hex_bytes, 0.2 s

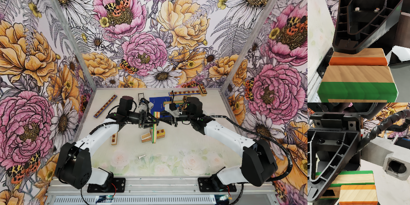R 40 601 404, -98 17 8, 5 -15 99, 30. L 20 600 364, 98 14 -16, 11 -98 -16, 31. Camera 866, 1 77 64, 100 -1 0

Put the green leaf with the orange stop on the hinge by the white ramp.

7C881E7E08307B281CFFF81D8117D57FA82A812FFF
